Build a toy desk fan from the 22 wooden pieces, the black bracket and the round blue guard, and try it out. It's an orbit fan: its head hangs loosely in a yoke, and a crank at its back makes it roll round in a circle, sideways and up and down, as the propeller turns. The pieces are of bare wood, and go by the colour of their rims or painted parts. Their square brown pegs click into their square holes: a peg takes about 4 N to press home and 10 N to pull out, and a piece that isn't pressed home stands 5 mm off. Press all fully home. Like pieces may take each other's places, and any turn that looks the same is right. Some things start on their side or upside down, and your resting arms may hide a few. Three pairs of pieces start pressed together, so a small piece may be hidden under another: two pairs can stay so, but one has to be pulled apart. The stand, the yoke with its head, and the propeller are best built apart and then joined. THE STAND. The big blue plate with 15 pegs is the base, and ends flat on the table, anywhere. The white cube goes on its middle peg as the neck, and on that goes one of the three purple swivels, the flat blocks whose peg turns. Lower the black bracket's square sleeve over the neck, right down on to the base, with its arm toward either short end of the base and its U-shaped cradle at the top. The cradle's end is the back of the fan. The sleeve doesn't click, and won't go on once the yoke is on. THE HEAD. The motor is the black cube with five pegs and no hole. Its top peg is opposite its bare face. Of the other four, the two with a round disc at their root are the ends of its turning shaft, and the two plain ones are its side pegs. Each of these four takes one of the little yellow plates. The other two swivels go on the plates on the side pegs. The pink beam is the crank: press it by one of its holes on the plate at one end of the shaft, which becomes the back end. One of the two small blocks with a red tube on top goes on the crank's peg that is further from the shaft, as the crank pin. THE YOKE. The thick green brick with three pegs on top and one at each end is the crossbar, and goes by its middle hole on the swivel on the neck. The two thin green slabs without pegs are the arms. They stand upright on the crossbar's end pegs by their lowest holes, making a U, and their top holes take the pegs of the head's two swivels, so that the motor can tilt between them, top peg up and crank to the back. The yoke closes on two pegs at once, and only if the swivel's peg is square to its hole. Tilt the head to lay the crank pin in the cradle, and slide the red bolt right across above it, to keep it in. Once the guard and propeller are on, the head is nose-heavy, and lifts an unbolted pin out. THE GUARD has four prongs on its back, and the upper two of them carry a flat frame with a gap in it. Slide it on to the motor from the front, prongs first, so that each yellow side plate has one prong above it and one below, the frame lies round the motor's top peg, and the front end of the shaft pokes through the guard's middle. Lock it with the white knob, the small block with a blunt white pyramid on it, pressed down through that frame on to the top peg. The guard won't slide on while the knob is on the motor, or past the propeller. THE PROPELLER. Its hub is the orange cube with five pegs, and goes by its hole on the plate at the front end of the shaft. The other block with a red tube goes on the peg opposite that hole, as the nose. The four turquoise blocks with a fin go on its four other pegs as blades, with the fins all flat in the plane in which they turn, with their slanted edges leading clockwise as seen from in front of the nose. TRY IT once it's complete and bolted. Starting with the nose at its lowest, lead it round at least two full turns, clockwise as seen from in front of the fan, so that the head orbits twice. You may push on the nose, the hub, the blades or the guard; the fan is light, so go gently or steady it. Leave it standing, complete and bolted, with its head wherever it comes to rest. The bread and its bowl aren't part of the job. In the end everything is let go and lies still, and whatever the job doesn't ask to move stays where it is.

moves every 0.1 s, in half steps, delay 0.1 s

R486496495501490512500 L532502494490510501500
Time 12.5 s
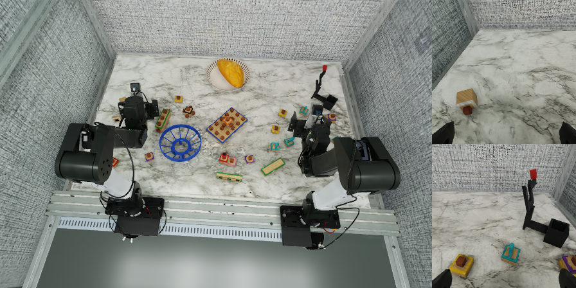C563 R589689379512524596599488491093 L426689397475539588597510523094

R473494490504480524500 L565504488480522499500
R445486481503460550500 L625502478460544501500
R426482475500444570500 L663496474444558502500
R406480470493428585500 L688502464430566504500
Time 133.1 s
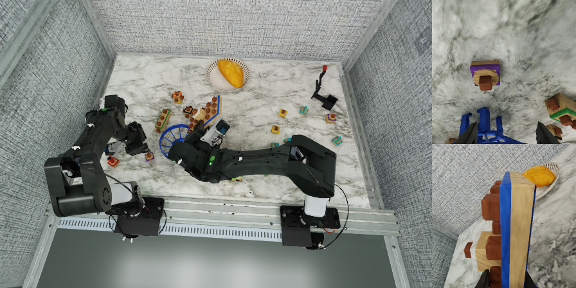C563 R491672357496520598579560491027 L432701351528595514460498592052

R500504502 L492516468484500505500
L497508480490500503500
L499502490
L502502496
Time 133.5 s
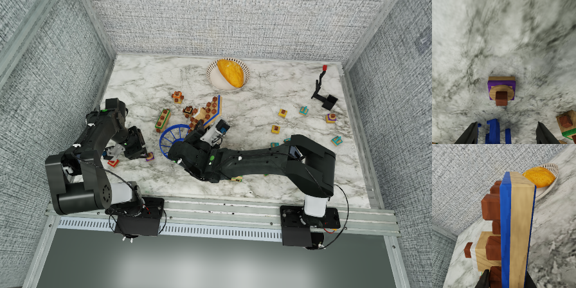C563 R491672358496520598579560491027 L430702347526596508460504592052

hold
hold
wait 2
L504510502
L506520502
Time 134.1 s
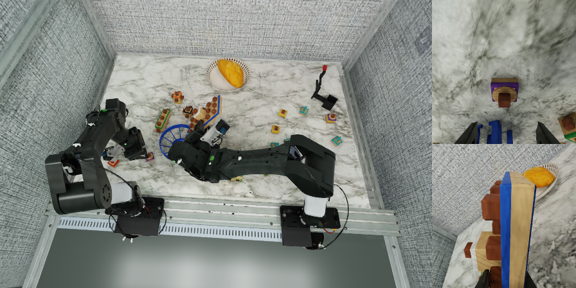C563 R491672358496520598580560491027 L430703347526596507460504592052

L510538503504502500500
L509550509506500500500
L509548515508500499500
L505540522510498499500
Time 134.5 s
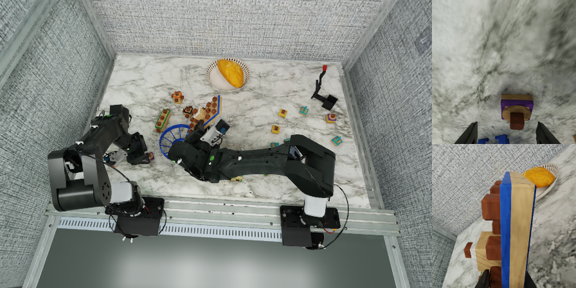C563 R491672358496521598580560491027 L432711343527596503461508592052

L504524528514498499500
L503516522510498499500
L503506522510498499500
L503500520508498499500
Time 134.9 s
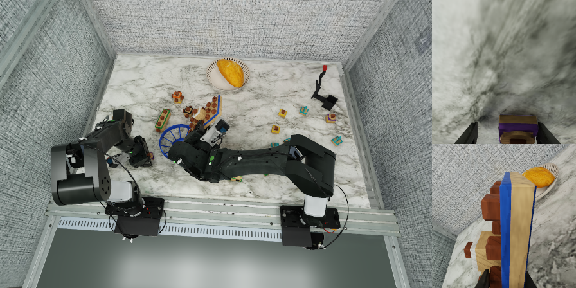C563 R491672358496521598580560491027 L432714345526596505461506592052

L503498516506498500500
L503498512
L503498512504498500460
L503498512504498500460
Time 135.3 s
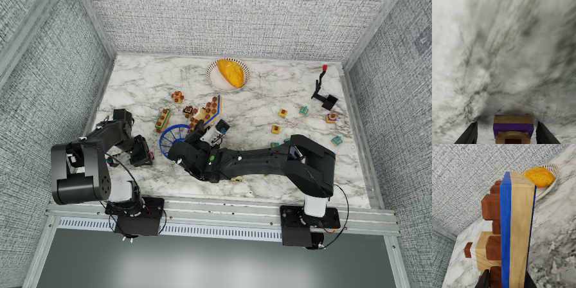C563 R491672358496521598580560491027 L432714346526596507460504592033

L503498510504498500468
L503498508504500500471
L503498508504500500471
L500500506504500500471
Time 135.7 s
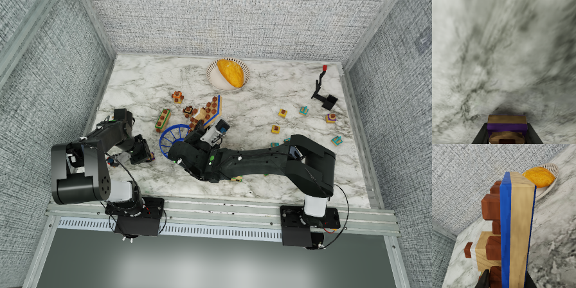C563 R491672358496521598580560491027 L432714347526596508460503592030

hold
hold
L500486496
L502474496
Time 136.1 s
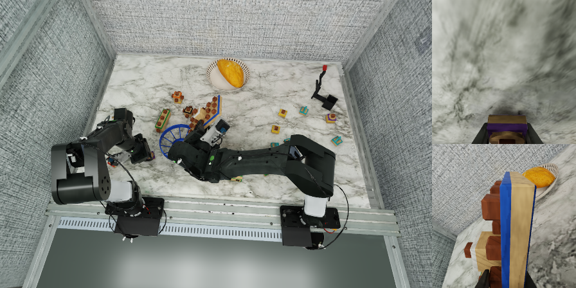C563 R491672358496521598580560491027 L432714347526596509460502592030

L509428509500506494490
L516388527501512490490
L533356550505522478490
L551350551502534470490
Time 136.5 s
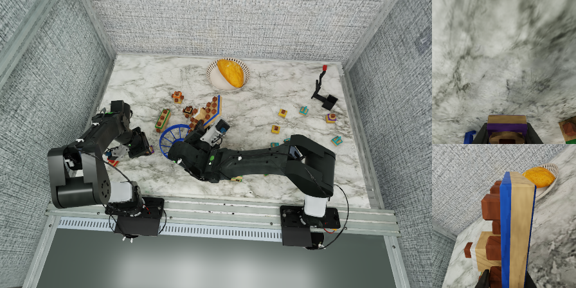C563 R491672358496521598580560491027 L433700354529595513462499593030

L571360544497542458490
L583368541495548450490
L597372542496548440490
L605372545498548432490
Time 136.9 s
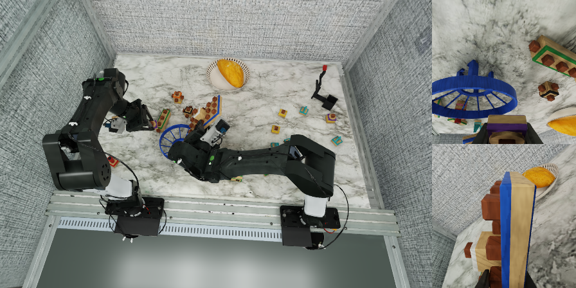C563 R491672358496521598580560491027 L443680367550587508482501598030

L621380548493544418490
L631388550488538409490
L637420513466524410490
L637444475447512419490
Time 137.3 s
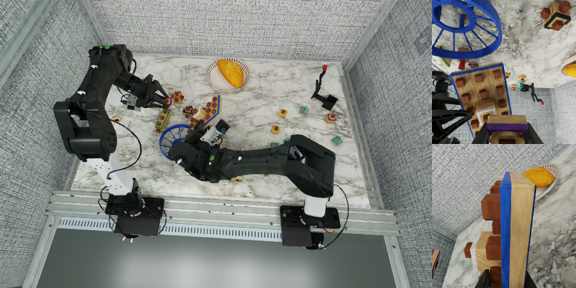C563 R491672358496521598580560491027 L461668380578562492504507600030

L604466459454504443490
L570478469470498464490
L533484486481494479490
L514482501491492487490
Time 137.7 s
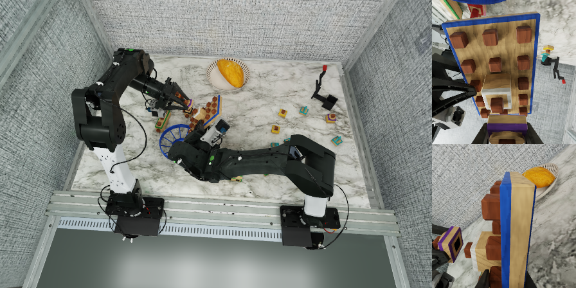C563 R491672358496521598580560491027 L474668374587543478512524596030

L506478504497494490490
L506480500497496492490
L504482498497498492490
L504482496497498492490
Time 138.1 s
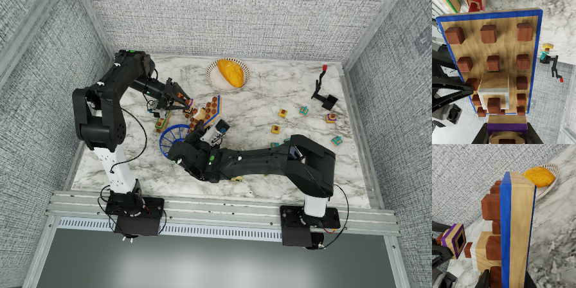C563 R491672358496521598580560491027 L475667374589541479511525596030

L504484496500498494490
L502486496
L500490496
L500494498
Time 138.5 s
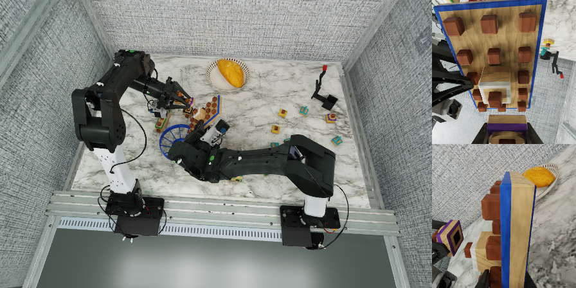C563 R491672358496521598580560491027 L476666374590539480511525596030

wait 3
L490502495496496502490
L481502491494490502490
L475500490494488504490
L480500497498490504490
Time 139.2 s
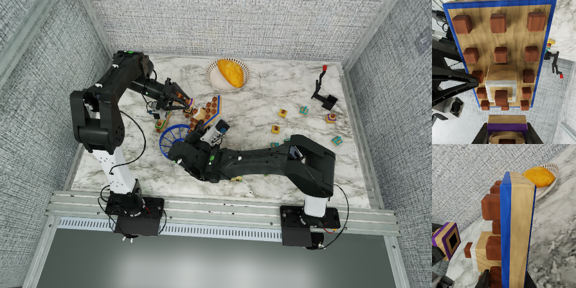C563 R491672358496521598580560491027 L474665372591538481508529596030

L492506503502494502490
L502516502
L506520500
L510516501502498502490
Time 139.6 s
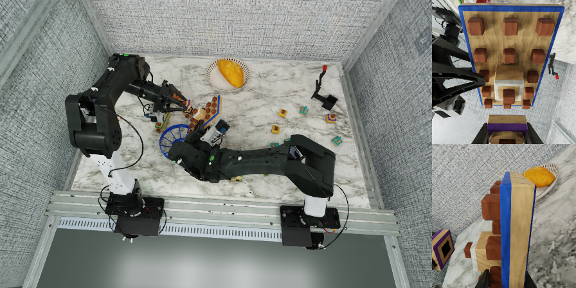C563 R491672358496521598580560491027 L473665371591538483505530595030

L510512501
L508508503
L506508506506500502490
L505506508506500502490
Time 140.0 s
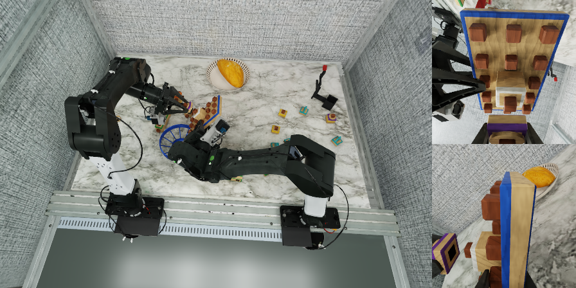C563 R491672358496521598580560491027 L474667370591539484503531595030

L503506508506502502490
L502504506
L502504506
L502504506
L500504506
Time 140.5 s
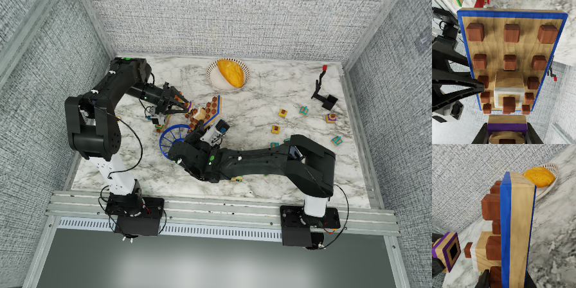C563 R491672358496521598580560491027 L474667370591539484504530595030

L500504504
L498504504
L498504504
L498504502
